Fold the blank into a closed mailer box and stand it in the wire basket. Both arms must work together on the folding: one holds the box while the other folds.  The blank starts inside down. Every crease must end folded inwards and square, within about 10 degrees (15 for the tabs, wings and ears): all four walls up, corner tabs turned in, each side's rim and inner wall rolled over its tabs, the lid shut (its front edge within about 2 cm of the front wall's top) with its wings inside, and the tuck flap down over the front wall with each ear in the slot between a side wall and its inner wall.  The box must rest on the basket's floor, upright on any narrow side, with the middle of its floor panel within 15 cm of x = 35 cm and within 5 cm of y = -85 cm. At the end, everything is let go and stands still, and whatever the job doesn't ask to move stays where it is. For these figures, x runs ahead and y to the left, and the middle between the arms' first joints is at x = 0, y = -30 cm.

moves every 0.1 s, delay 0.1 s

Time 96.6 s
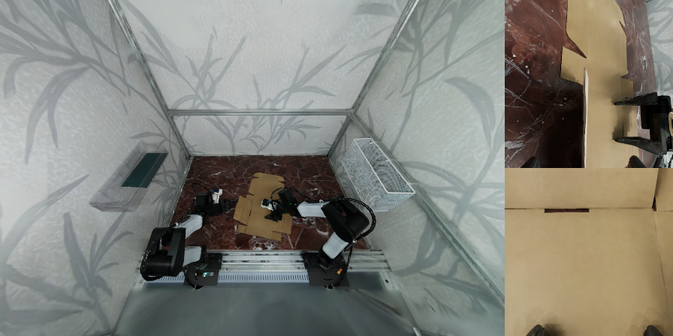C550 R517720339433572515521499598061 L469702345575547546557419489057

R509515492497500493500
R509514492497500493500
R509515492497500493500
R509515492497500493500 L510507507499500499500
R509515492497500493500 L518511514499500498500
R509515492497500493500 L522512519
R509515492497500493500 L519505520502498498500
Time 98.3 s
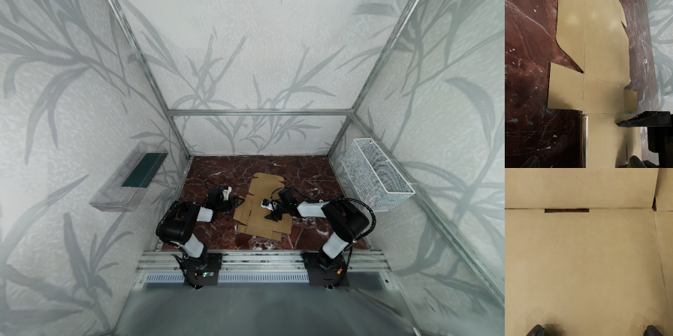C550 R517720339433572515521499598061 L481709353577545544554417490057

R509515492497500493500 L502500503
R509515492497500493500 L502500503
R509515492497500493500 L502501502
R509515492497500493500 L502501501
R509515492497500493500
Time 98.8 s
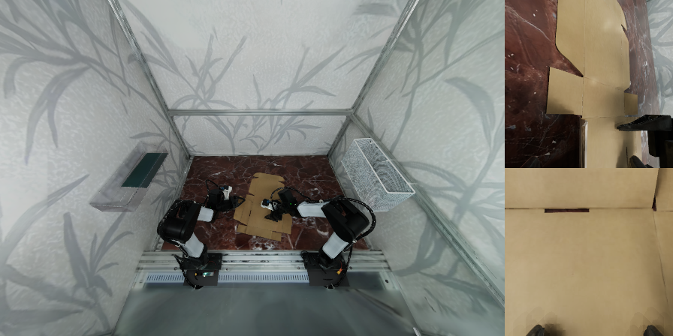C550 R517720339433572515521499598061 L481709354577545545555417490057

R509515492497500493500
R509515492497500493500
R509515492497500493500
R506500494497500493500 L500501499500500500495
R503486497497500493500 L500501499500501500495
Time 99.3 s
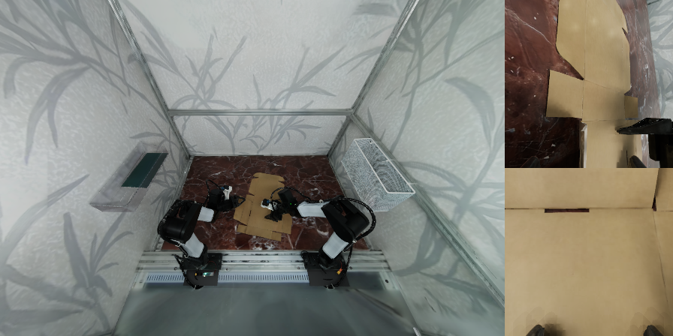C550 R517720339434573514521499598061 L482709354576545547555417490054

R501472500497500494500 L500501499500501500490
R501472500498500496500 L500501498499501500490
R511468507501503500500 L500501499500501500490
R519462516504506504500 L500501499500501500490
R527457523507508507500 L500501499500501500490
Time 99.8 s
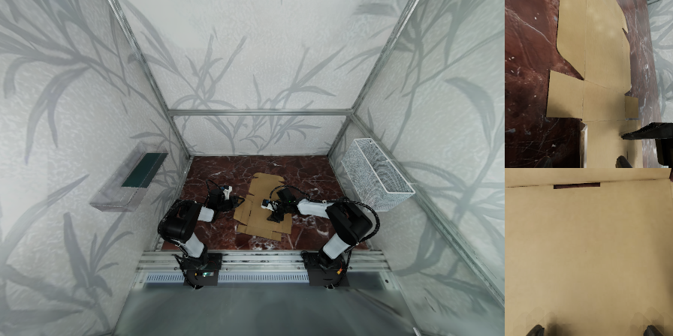C550 R522718336443581509523506597061 L482709354576545546555417491038

R531456527508509508500 L500500499500501500490
R531458524508508508500 L500500499500501500490
R529459520508506509500 L501500499500501500490
R516464515508503509500 L501500499500500500490
R516464515508503509500 L500500499500500500490
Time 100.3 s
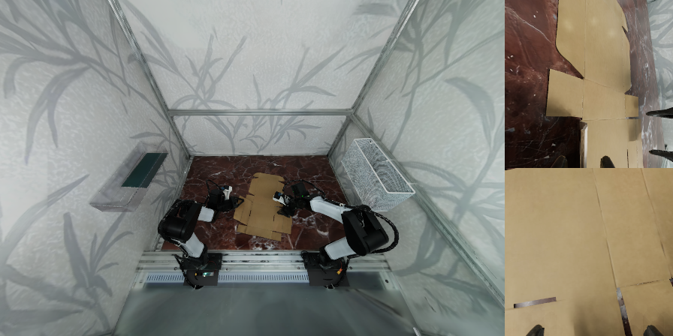C550 R539711343445581520539504592061 L482709354577545546555417490019

R520463517508503509500 L499500500500500500491
R527459521509505509500 L500500499500500500493
R518460520510503508500 L500500499500500500495
R516457522511502508500 L500500499500500500495
R519454524512503509500
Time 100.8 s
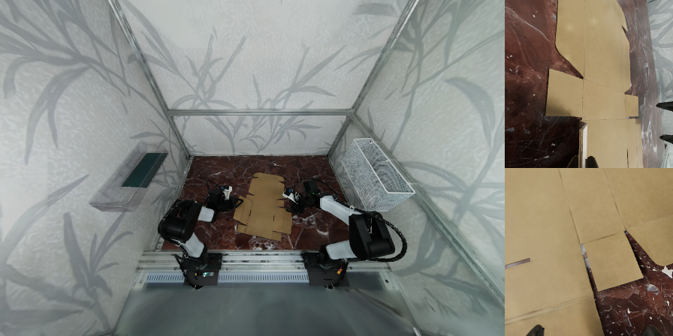C550 R550708345446581522546507588061 L482709354577545546555417490002

R528451528513506509500
R519455524513504508500
R517455523513502507500
R521455523513503507500
R528453526513505507500
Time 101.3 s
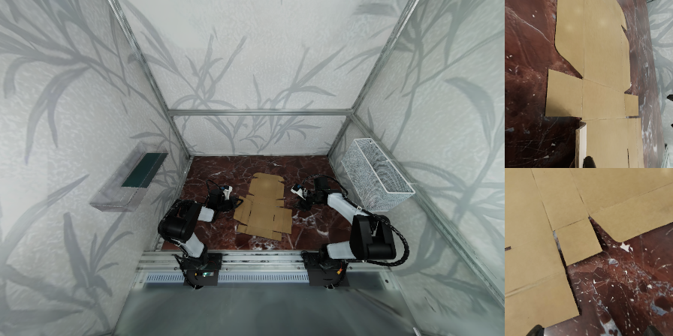C550 R562703349446579528555508583061 L482709354577545546555417490002

R522457524513504506500
R516460521513501505500
R512464519512501505500
R513464519512501505500
R513466520512501505500
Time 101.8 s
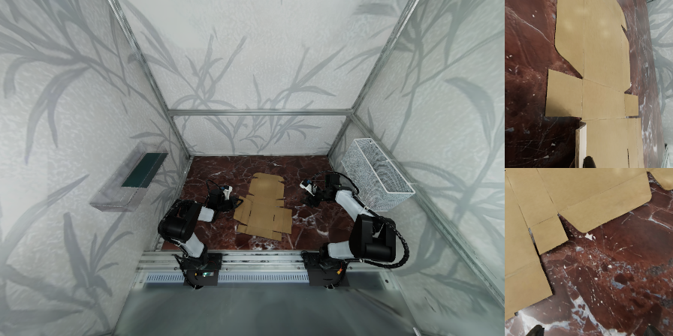C550 R571697353448578535562506579061 L482709354577545546555417490002

R510467519511501505500
R507469518511500504500
R506469517511500504500
R506469517512500504500
R507469517512500504500
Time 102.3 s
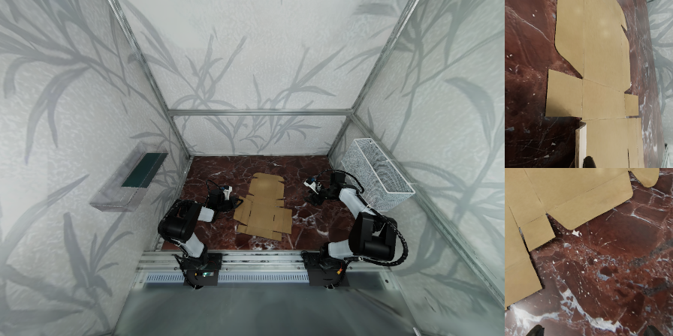C550 R576695354448577536564507577061 L482709354577545546555417490002

R507469518512500503500
R504470518512500503500
R501471517512499503500
R500473515511499503500
R500473515511499503500
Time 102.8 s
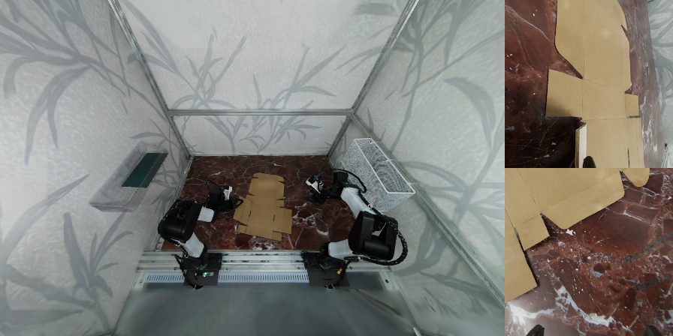C550 R577695355448577537564507576061 L482710354577545546555417490002

R500472516512499503500
R500472516512499503500
R500475514511499502500
R499482510509499501500
R499488505506500501500
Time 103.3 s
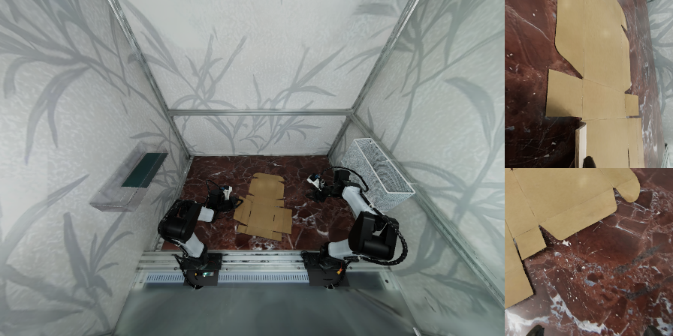C550 R577690358446573542564504577061 L482710354577545546555417490002

R500492503504500500500
R501497501
hold
hold
hold
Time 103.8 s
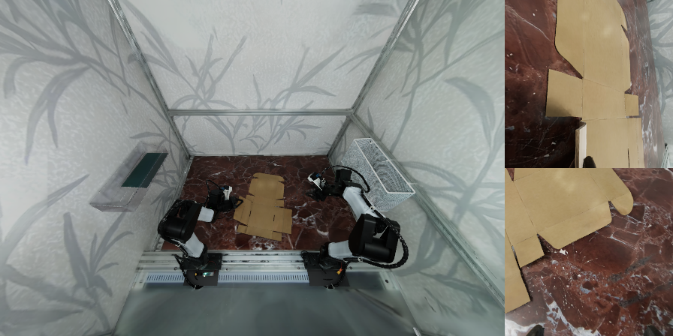C550 R577688359445571544564501577061 L482710354577545546555417490002

L499483500501500508500
L498466500503500516500
L497451501505500523500
L495451502505500527500
L491463497501499530500
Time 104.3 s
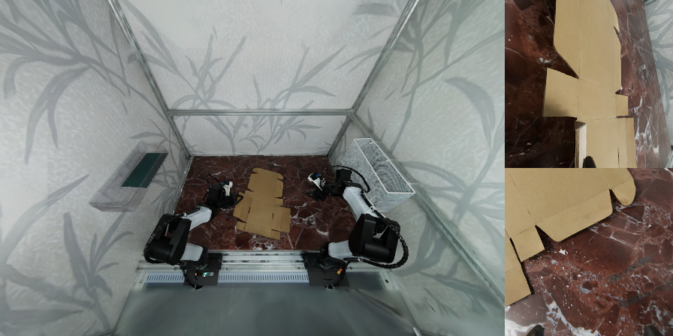C550 R577688359445571544564501577061 L483690355569552551568429482002

L487472493499498532500
L483470496499498533500
L479463502500497533500
L477456508502496533500
L476455509502495532500
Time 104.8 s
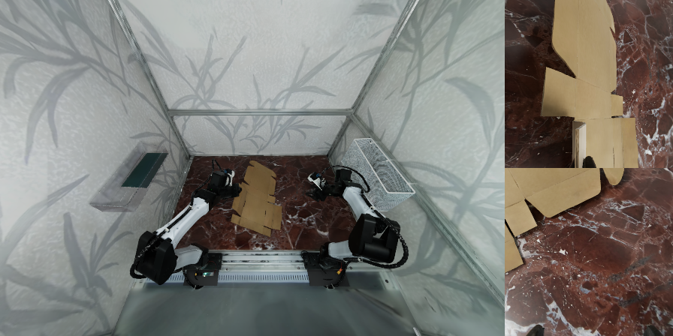C550 R577688359445571544564501577061 L480670357546569556588455482002

L476460509501495533500
L474463509499495533500
L468468510499495534500
L461472510500495534500
L455484509500495532500
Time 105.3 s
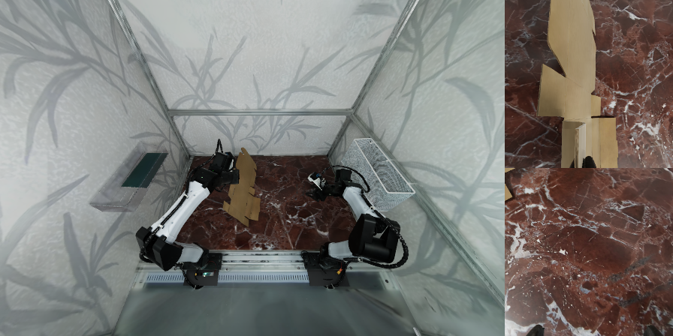C550 R577687359445571544564501577061 L473653362521577561598484486002

L454492508499495529500
L458496508499496525500
L469497509500497519500
L474495509501498515500
L478493510501498513500
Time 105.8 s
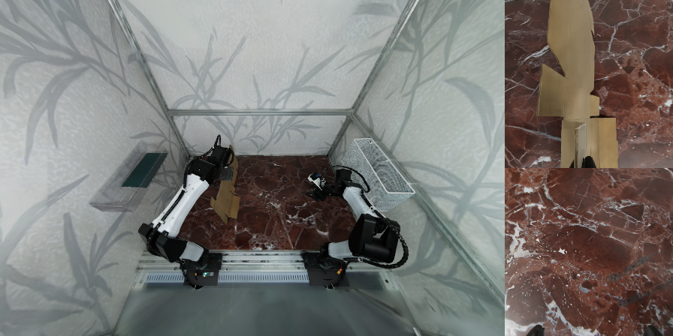C550 R577688359446571544564501577061 L461651363499580560599509490002

L479492512502498512500
L481492512502498511500
L484494510502499510500
L485493510501499509500
L486493511502498509500
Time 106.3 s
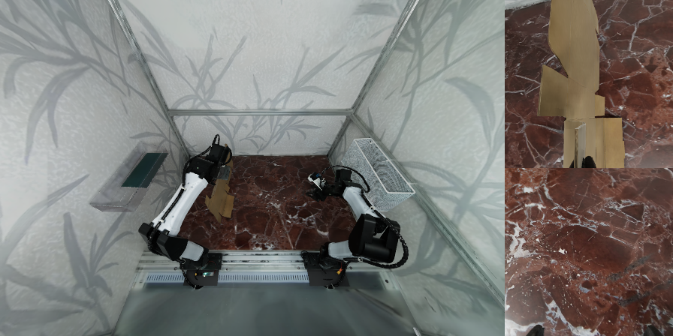C550 R577688359446571544564501577061 L455649364490579561598519491002

L486493511502498509500
L486494510502498508500
L489495509501498506500
L492495509501499505500
L494495508501499504500
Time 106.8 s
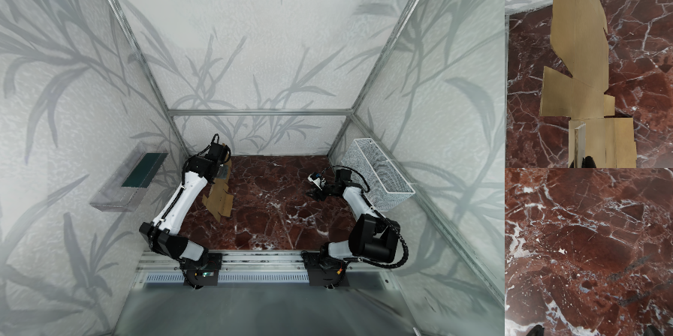C550 R577688359446571544564501577061 L453649365486578561597523492002

L495496508502499504500
L495496508502499503500
L495496508502499503500
L496496507502499502500
L498496506
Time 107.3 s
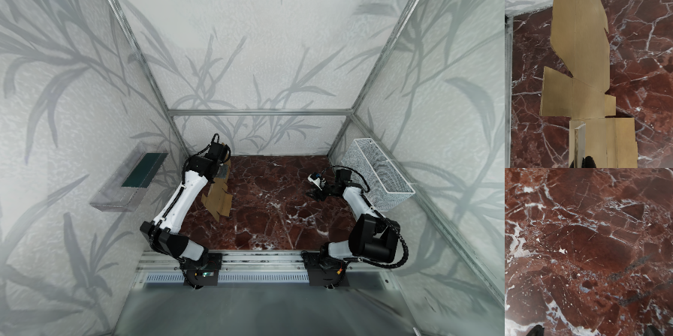C550 R577688359446571544564501577061 L452648366484578561596526492002

L499497503
L500498503
hold
hold
hold
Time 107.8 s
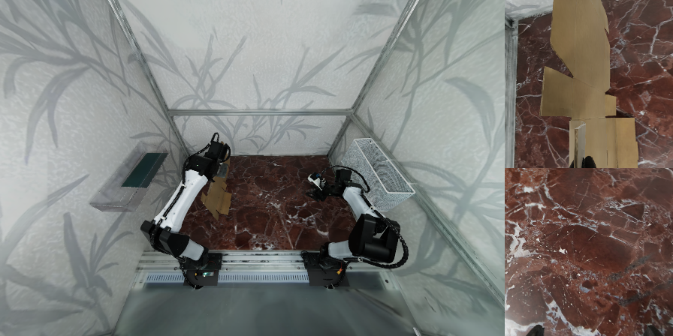C550 R577688359446571544564501577061 L452648367483577562596527493002

hold
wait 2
L512510499
L524519500
L533528500
L530528499
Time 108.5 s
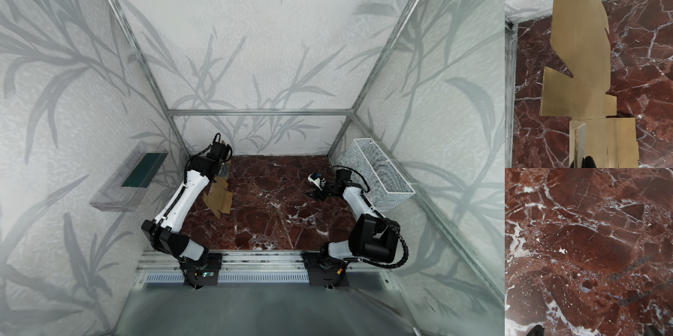C550 R577688359446571544564501577061 L458651367484576563596527491002

L530526499
L532522499500497500500
L539523498
L531521498
L529520498499496500500
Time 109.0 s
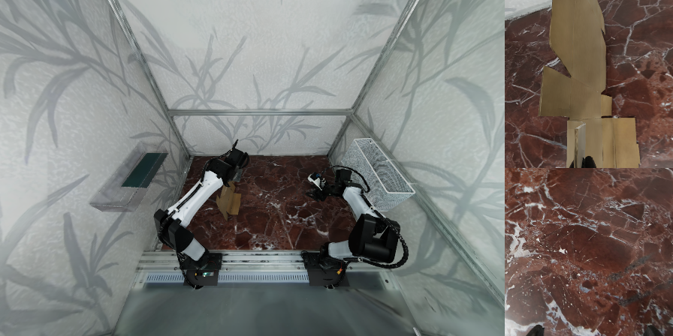C550 R577688359446571544564501577061 L471658368484576563596528490002

L531519498499496499500
L537521498500496500500
L530518497
L526523497499497501500
L525528498499497503500
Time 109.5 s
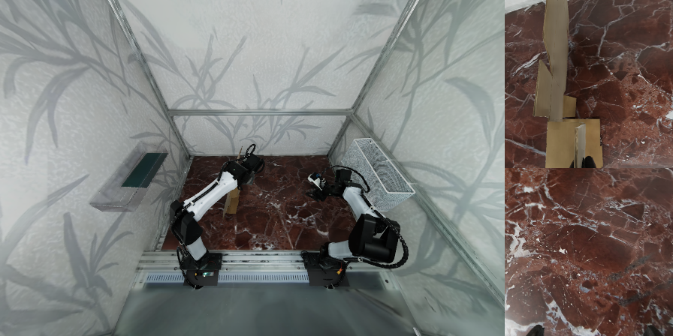C550 R577688359446571544564501577061 L485664368486576564596526491002

L527534499499496505500
L520532497498497506500
L520534495497497507500
L520534494497497507500
L522538495497497509500
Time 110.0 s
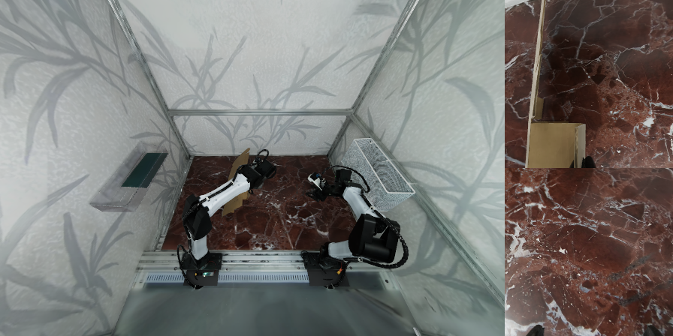C550 R577688359446571544564501577061 L496672369483575564596528492002

L516533493497497508500
L516532492498498508500
L516530493500498508500
L519534494500498509500
L515530494500498508500
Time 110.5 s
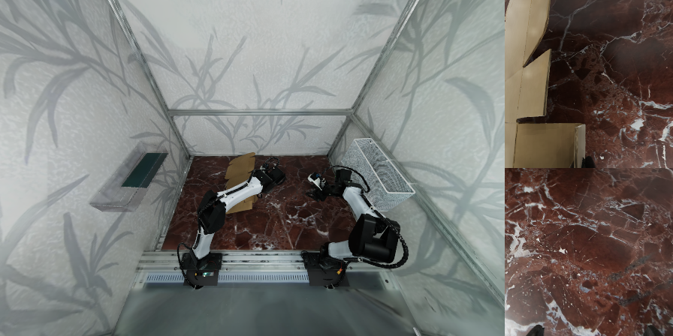C550 R577688359446571544564501577061 L505686369477574563593536492002

L514531494500498508500
L513531495501498509500
L516535496501498510500
L512531494501499509500
L511532492500499511500
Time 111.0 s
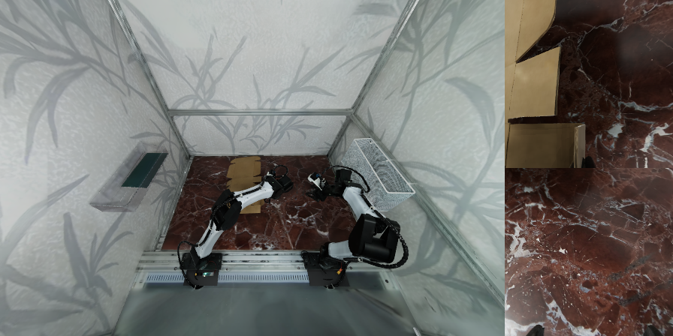C550 R577688359446571544564501577061 L513700369471572563590543493002

L511529493501499511500
L509523494501499510500
L506525492500499511500
L504521491500499511500
L504519492500499511500
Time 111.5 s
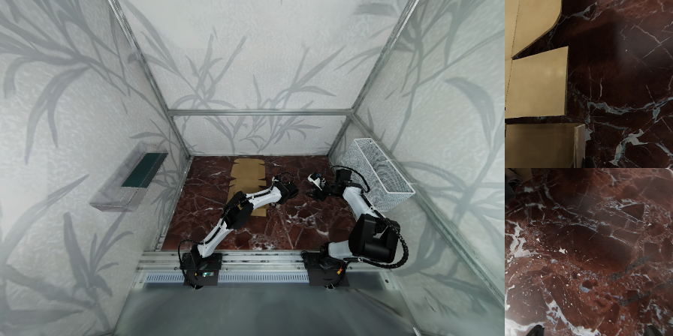C550 R577688359446571544564501577061 L519709370466569564587548494002

L500515490500499510500
L498513489499500510500
L497511490499500510500
L498511491499500509500
L497512491499500509500
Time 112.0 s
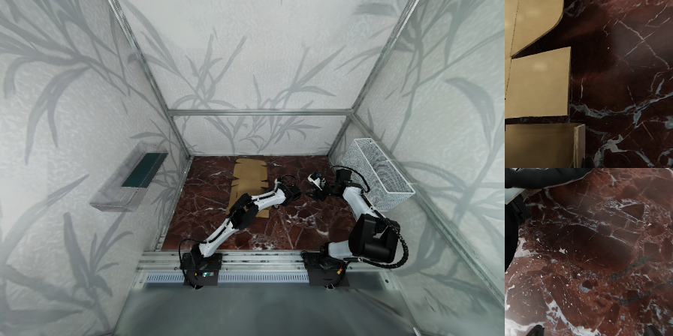C550 R577688359446571544564501577061 L523714370463567565585552495002

L496513490499500510500
L497512490499500509500
L498511490499500509500
L496509489499500509500
L495506490499500508500
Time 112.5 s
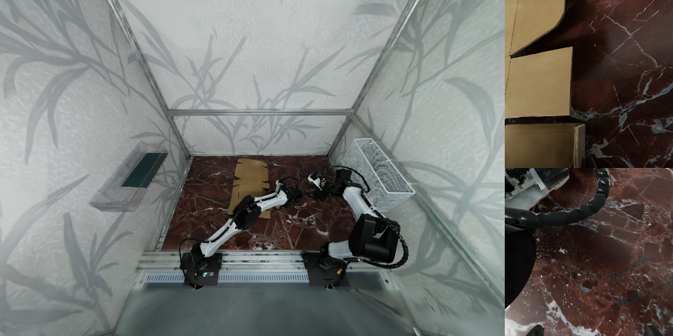C550 R577688359446571544564501577061 L524717370461566565584554495002

L493505489499500508500
L493503490499500507500
L493504490499500507500
L493504490499500507500
L493504490499500507500
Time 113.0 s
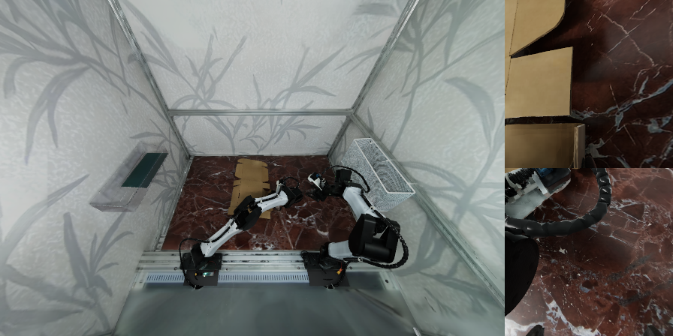C550 R577688359446571544564501577061 L524717370460565565583555495002

L494504491498500507500
L494503494498500505500
L495501497499500503500
L496501498
L497501499
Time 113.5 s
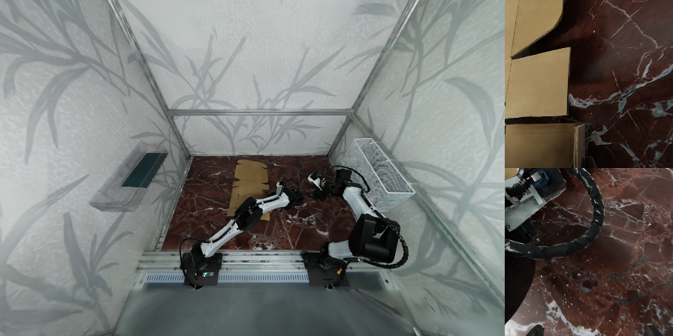C550 R577688359446571544564501577061 L523718368457563565580560495002

L498501499
L498501499
hold
hold
L501501499498499498523
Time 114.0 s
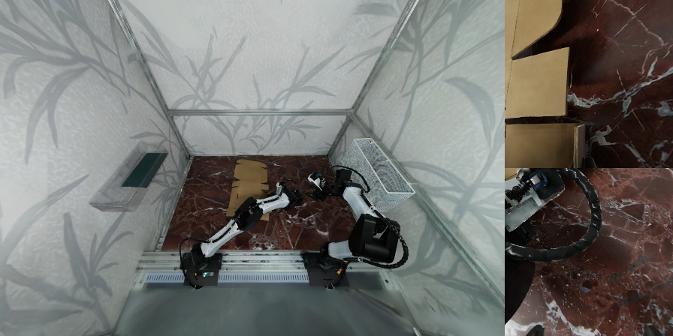C550 R577688359446571544564501577061 L522718368456562565579561495006

L501501499498500498523
L502500499498500498515
L502499500
L502499500
L502499500
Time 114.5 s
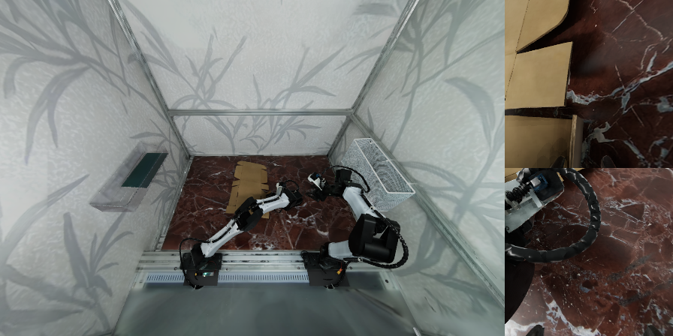C550 R577688359446571544564501577061 L522719367456563564579561494024

L502499500
L502499500
L508491494501501494500
L513482488504503489500
L517473484506504484500
L524463482509504480500
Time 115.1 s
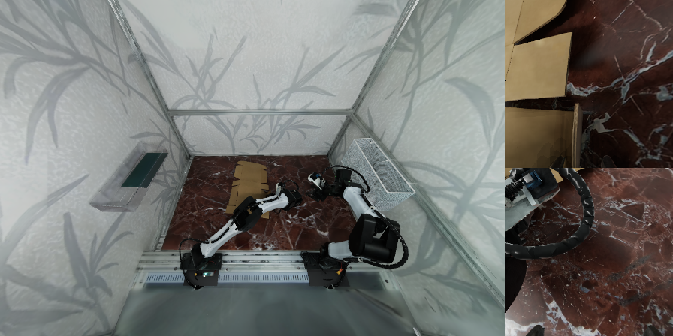C550 R577688359446571544564501577061 L522718363460566563582557492024

L523456489507508483500
L516456495504511488500
L504460500499515496500
L498463503496519502500
L494464504494521505500
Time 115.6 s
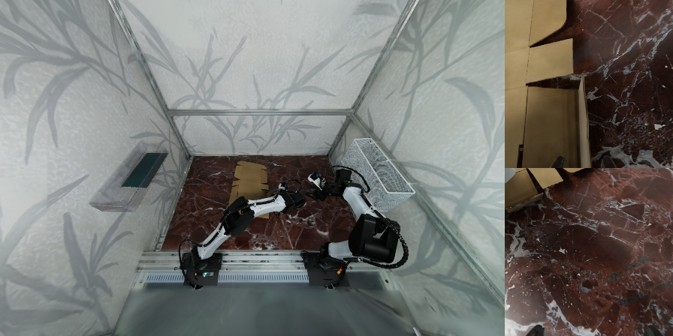C550 R577688359446571544564501577061 L526705357479572566586546478024

L491464506493522507500
L483471507493523504500
L475478506494524501500
L467485506494525497500
L470485510495526493500
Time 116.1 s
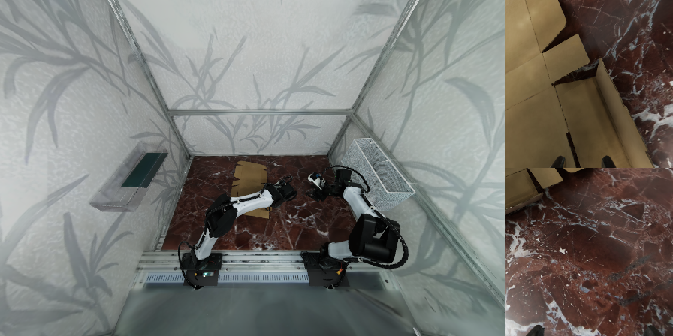C550 R577688359446571544564501577061 L514698355492581558574544449024

L475484512497527490500
L478484512497527489500
L479485510497528489500
L478486509497528489500
L477487507497529489500
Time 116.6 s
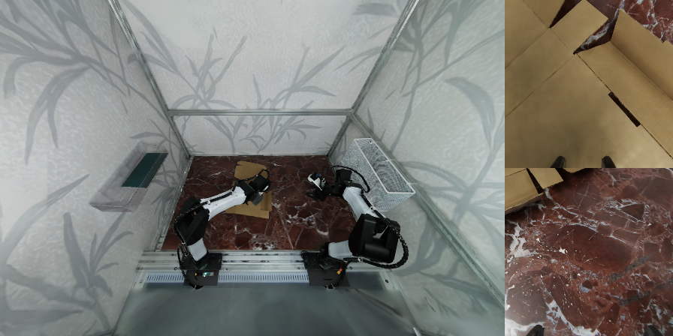C550 R577688359446571544564501577061 L498695356516587546561528426024

L476487506497529490500
L475487505497530490500
L474488503496530490500
L471490499495531491500
L471491496494531491500
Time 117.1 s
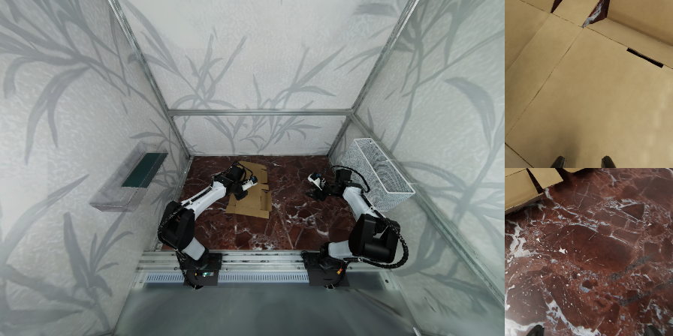C550 R577688359446571544564501577061 L482693359537588530540514410024

L474488496495530491500
L480488499496528491500
L484493497496524492500
L492497496497518495500
L493497496497515495500
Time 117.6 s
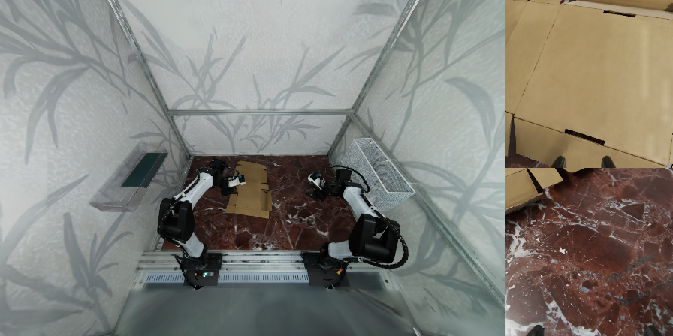C550 R577688359446571544564501577061 L471690358551585512516505401024

L493496499498513496500
L490496503498511496500
L491497503498509497500
L492497501498509497500
L493498501498508497500
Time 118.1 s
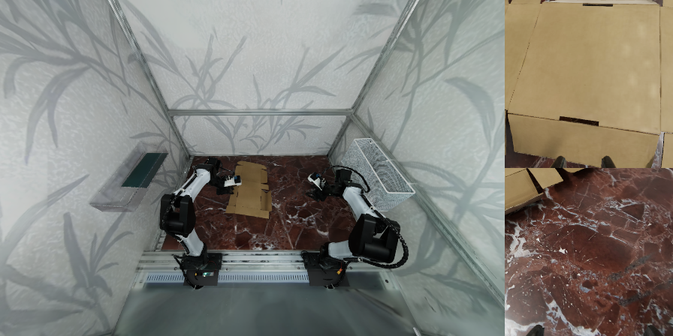C550 R577688359446571544564501577061 L468689358555584504504502400024

L492498502498507497500
L493498503498506497500
L496498503498505497500
L499498503498503497500
L500499503499502498500
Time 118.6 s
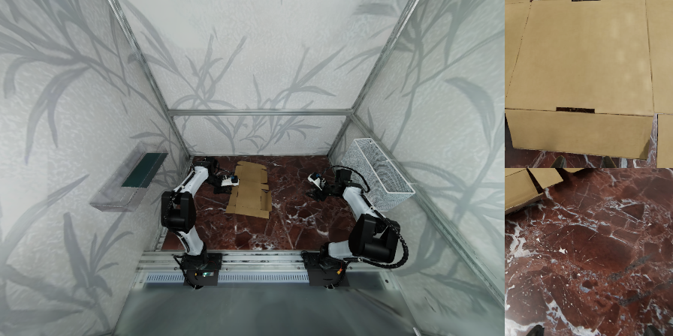C550 R577688359446571544564501577061 L465689357556583499498501400024

L500499503
L500499504
L500499504
L500499504
L500500503
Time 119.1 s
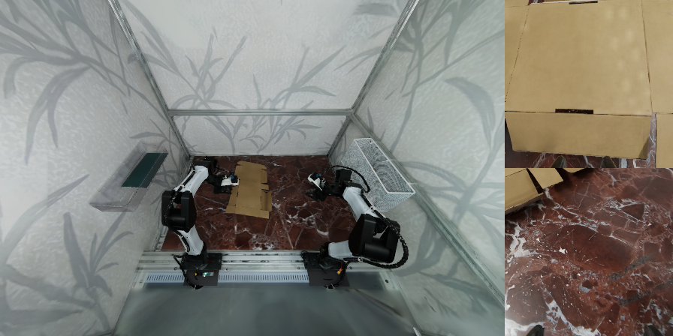C550 R577688359446571544564501577061 L465689358557582499497500400024

hold
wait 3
L498513503500500502500
L496526505500500503500
L494538507500500504500
L492546506500499506500
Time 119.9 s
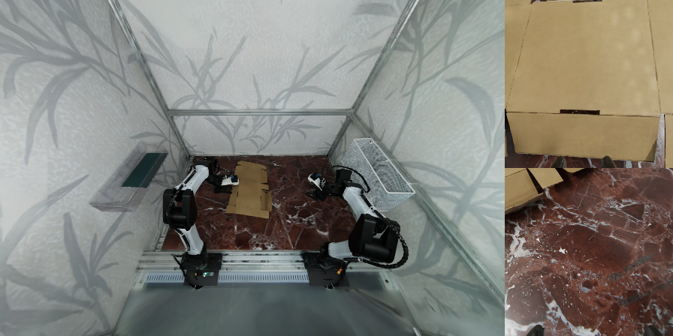C550 R577688359446571544564501577061 L465695359557582497497499400024

L492540505501500506500
L493530505502500505500
L495523504503500504500
L495521502502500504500
L497519500501500504500
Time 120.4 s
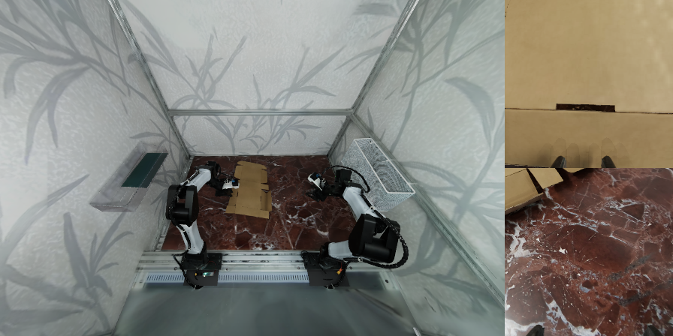C550 R577688359446571544564501577061 L465703361556583498497500400024

L499516499500500504500
L505513498500500504500
L510511496500500504500
L513510495499499504500
L516509495499499503500
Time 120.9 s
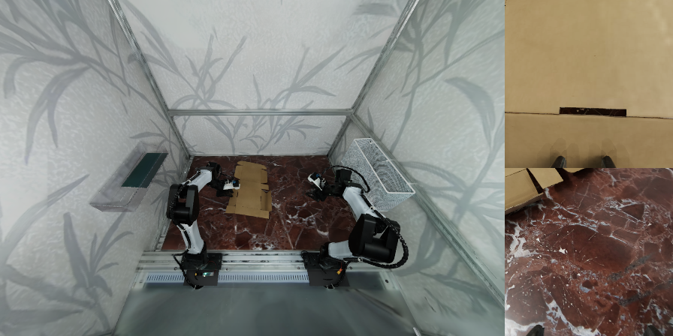C550 R577688359446571544564501577061 L467705361556583499496501400024

L515510496499499503500
L514512496499498503500
L514514496499498503500
L515515496499498504500
L513519496499498504500
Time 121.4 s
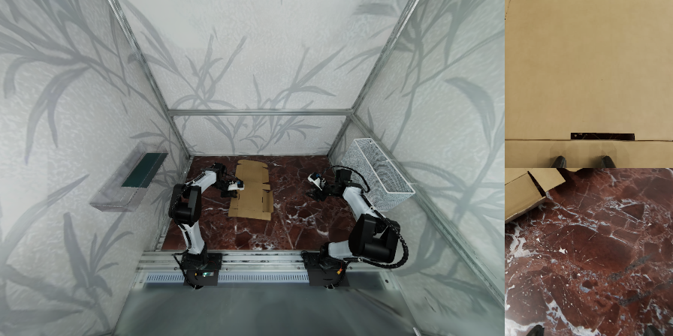C550 R577688359446571544564501577061 L474706361556583499496501400024

L510523496499498504500
L507526496499498504500
L505528496499498504500
L504528497499499504500
L504526497499499504500
